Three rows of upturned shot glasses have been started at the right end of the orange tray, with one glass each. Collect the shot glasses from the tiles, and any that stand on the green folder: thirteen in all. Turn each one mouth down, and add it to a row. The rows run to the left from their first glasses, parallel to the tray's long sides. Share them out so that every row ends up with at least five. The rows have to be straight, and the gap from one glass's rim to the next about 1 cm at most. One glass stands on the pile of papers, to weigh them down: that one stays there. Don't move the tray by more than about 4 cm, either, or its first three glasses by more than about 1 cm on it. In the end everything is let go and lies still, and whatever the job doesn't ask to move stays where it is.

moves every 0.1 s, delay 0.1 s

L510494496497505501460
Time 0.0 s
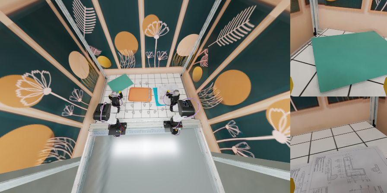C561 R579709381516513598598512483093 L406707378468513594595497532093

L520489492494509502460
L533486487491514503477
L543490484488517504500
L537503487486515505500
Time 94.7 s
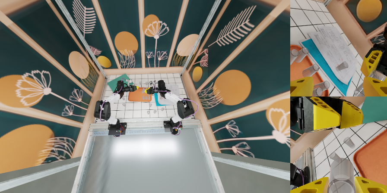C561 R496684368404526513526558577024 L476684383589524538544431442051

R509527515511491473490 L492535544500497528500
R509529514510491472490 L492538542499497529500
R509530514510491472490 L493539541499498529500
R509529512511491472490 L495537541499498529500
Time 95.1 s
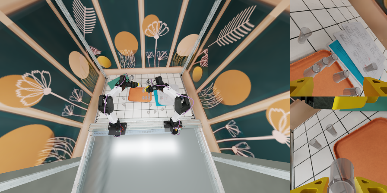C561 R496689375412547510532541585024 L475690398580544541560446441051

R509529511511491472490 L497537538499499529500
R507528510511491472490 L497537537499498530500
R506528509511490472490 L496539537499498530500
R506527509510491473490 L495539535498498529500
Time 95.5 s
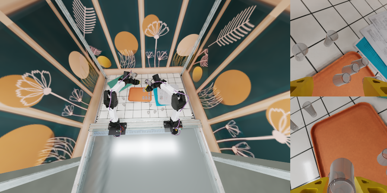C561 R497697381426566511534522591024 L477697412566561543572466439051

R507520505507493479490 L493534523497498522500
R508518504506494481490 L492534517497497520500
R508516503506494483490 L493531514497497519500
R505514504506494484490 L496527518498498517500
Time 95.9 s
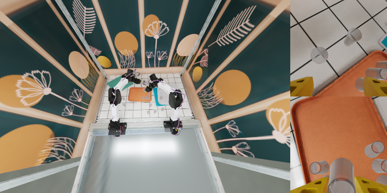C561 R497703384440579513531508595024 L477704420552573545577482439051

R504513502504495486490 L497526516498498515500
R504511501503496488490 L496527511497498513500
R505509500503496490490 L494525508497498512500
R504507500503496491490 L495523507497498510500
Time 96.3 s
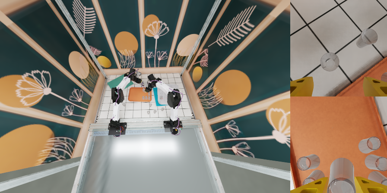C561 R498707385449584516528500596024 L478707425543578546579492439051

R503506500502497492490 L496521506497498509500
R502506500502497492490 L498521505497498509500
R502506499502497492490 L498521506497498508500
R502505499501497493490 L498520504497499507500
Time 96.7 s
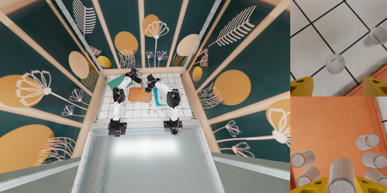C561 R498709386454587517527495596024 L478710427537580546580498440051

R502503499500497495490 L496519502497499506500
R502502499500498497490 L495517501497498505500
R502501498499498497490 L496514501497498504500
R502501498499498498490 L497514501497498503500
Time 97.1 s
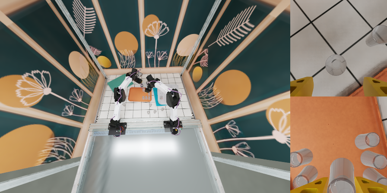C561 R498710386456588518526493596024 L478711428535582546579500439051

R502501498 L497513501497498502500
R501500498 L497513500497499502500
L498509500
L499503500
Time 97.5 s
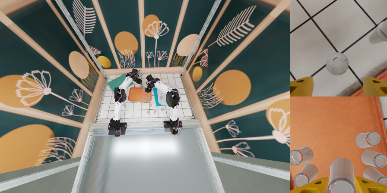C561 R498710385457589517524493597024 L477714428533583544580500440051

L500498501
L500497501
L500497501
hold
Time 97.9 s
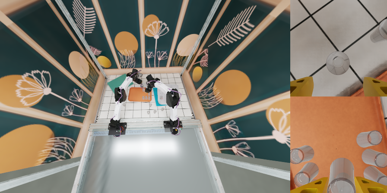C561 R499710385458589516524493597024 L477715428532584544580501440051

hold
R498513501497500498490 L503509505500500500495
R497523501495500497490 L505517509500500500495
R496527500494500496490 L506522510
R499526498494500496490 L506525508
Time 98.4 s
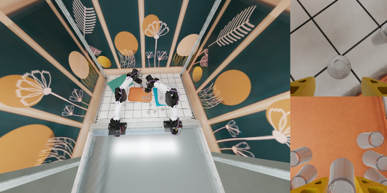C561 R498714386459590514523495597024 L478717429532584544580501440047

R500519499495500497490 L507521507
R502513501497501498490 L508513509
R502511501497501499490 L508508510
R503511501 L507505511503500499500
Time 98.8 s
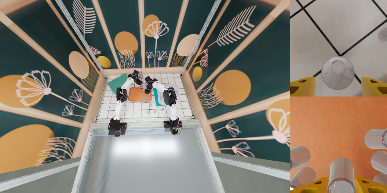C561 R498720386462592510523499597024 L479724430531586541580500440047

R504511501498501499490 L506505510503500499500
R504510501498501499490 L505506509
R505511500497502499490 L504508506
R505511501497502499490 L505508506
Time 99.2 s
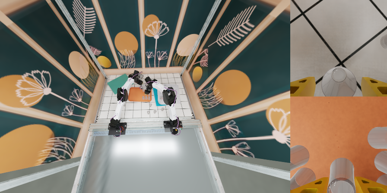C561 R498723386463593508523501597024 L480726432532585542580500439047

R505508500 L504506505
R504506501 L504504504
R504503501 L504502504
R504502501 L503501504
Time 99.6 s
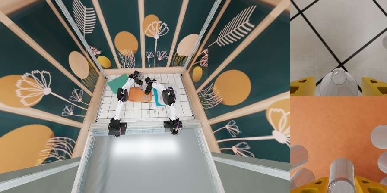C561 R498725385464593507523502597024 L480727432532585542580500439047

R504502501 L503501504
R504502501 L503502504
R504502501 L503501504
R504502501 L503501504
R503502500 L501502502
R502502499
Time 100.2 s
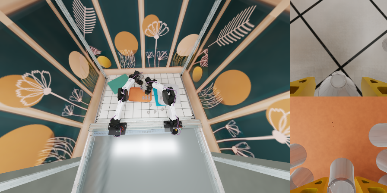C561 R499725386464593507524502597024 L481728433532585543579501439047

R500502498
R500502498
R500502498
R500502498
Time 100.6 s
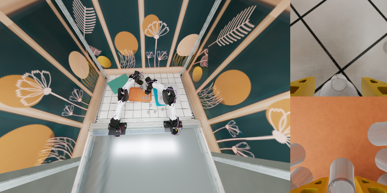C561 R499725386464593507524502597024 L481728433532584544579501439047

R500502498
R500502498
R500502498
R500502499 L500497500
L500496500
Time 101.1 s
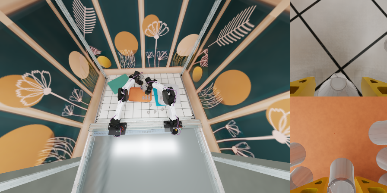C561 R499725386464593506524503597024 L481729433532584543579501439047

L500497500
L500496500
L500497500
L500497500
L500497500
L500497500
R499499500500499500520 L500497500500501500471
R499499500500499500520 L500497500500501500471
R499499500500499500515 L500497500500501500484
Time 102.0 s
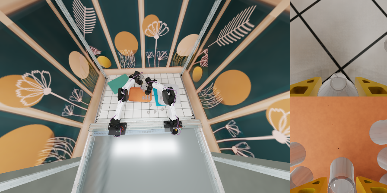C561 R499726386464593506525503597035 L481729433532584543580501439033

R499498500 L500498500500500500487
R499498500 L499499500500500500487
R499497500 L499501499499500500487
R499483500503500502500 L499487499501500499490
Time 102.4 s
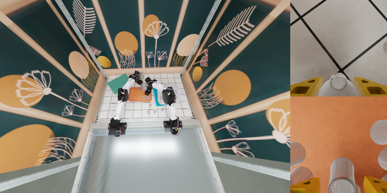C561 R499726386464593506524503597043 L481728433532584544580501439032

R499469501506500504500 L499473499503500499490
R498460500504503511500 L498458495503499491490
R498451499501505518500 L497443492502499483490
R499446497498508524500 L499434482501499476490
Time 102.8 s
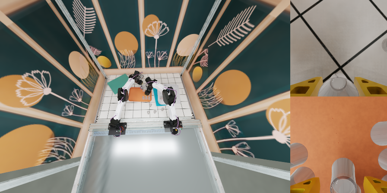C561 R499725385463593506524504597043 L481727433532585543580500440032

R499445497496510527500 L500429480503498470490
R496448495496511528500 L500436475503498468490
R493449493496510529500 L504442472503498467490
R492449491497510529500 L508447471504499467490
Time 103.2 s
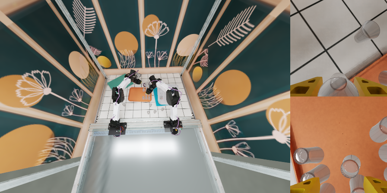C561 R501715383444583503532519593043 L478712422548578541580480444032

R492447492497510530500 L508450469504499467490
R492454496500507524500 L508457480505500474490
R492453496501507524500 L506456480505500474490
R493454494501508525500 L505456477505500473490
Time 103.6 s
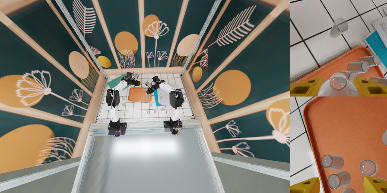C561 R500707379428569502536534587043 L479704411563566541576460448032

R496459494501507521500 L503465477504501477490
R496455495502507522500 L503460474505501475490
R496452495502508524500 L503457472506500473490
R497458494502506521500 L501464474505501477490
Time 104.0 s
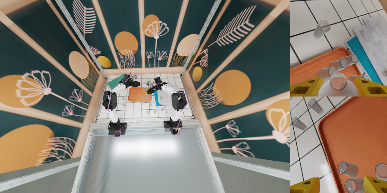C561 R500703376419559504536544582043 L479700405571556542570448451032

R497456493502507522500 L502460473505501476490
R497453493503508524500 L502458471506501475490
R498458492503506521500 L501466472505501478490
R498454492504507522500 L501463469506501477490
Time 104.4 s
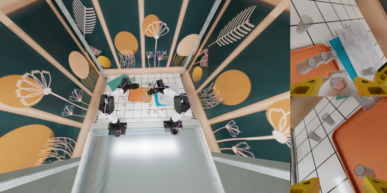C561 R500698371410543508534557574043 L479695394580541543559433455032

R497451492504507524500 L503461467506501475490
R498457491504506521500 L502466469506501479490
R498454490504507523500 L503463466506501477490
R498451488505509525500 L503460462507501475490
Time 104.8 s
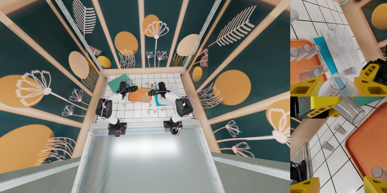C561 R500694368405530513530567568043 L478691385584527546548422459032

R499455488506507521500 L503467465506502479490
R497450488506508523500 L505465462507502478490
R496447488506509524500 L505463461507501476490
R498454487506509521500 L503468464506501479490
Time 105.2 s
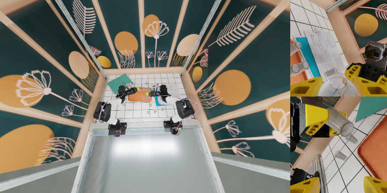C561 R501691363403515518523576561043 L479687376587512548534414461032

R499454488506509521500 L503467467507500480490
R500453491507510521500 L501466473508498481490
R500456490507510520500 L500471472507497482490
R501457491507510519500 L499473475506497483490
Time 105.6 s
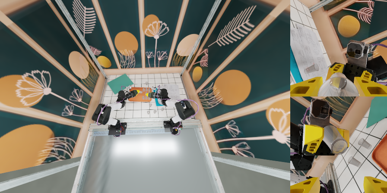C561 R499688359403503522515582556043 L481684366588499547520410462032

R503459495508509516500 L496475482506497487490
R503461497509509515500 L497476485507497488490
R502464497508508514500 L499479486506497489490
R501467495508507513500 L501482485506498489490
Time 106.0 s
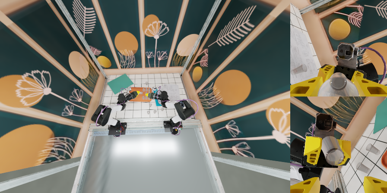C561 R498684357404495527511584554043 L482681362587491548511408462032

R501469495507507513500 L500484486505498490490
R502472496506508512500 L499486488505497490490
R502474497506508512500 L499488488504497491490
R503476498505507511500 L499491489504497492490
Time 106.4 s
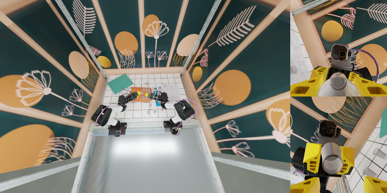C561 R497682356405490529507584553043 L484678359586484548505408461032

R504477499506506510500 L497493493503498494490
R504479500506506509500 L496495495503498495490
R504482500505505507500 L495497496503498496490
R504483499505505507500 L496498496503498497490
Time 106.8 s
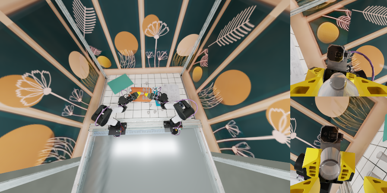C561 R497680355406486531505584554043 L485677358585481549502408460032

R504483499505505506500 L496498495502499497490
R504483499506505506500 L496499495502499497490
R504483499505504506500 L497498496502499498490
R504484499505503505500 L498497497502499498490
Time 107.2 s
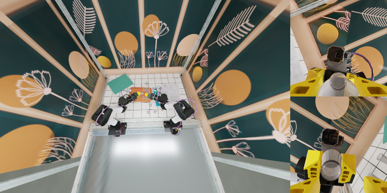C561 R497680355407485533505584554043 L484677358584480550502408460032

R503487499504501504500 L499496498
R502490498503500502500 L499497499
R501493498
R501496498
